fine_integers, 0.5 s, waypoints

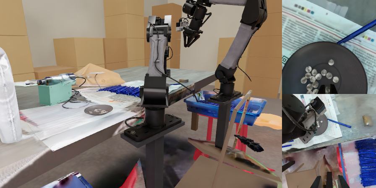R 245 -257 261, 41 -1 -91, -2 -100 0, 24. L 369 -190 28, 30 -38 -87, -77 -64 1, 8. Camera -369 628 267, 73 -63 -27, -66 -75 -2
24464,-25694,26076,30641,-231,6560,2418,36926,-18970,2772,25778,-12061,6610,808

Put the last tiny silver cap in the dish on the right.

24456,-25682,26098,30639,-233,6577,2482,37091,-19137,5318,25475,-11922,7176,2528
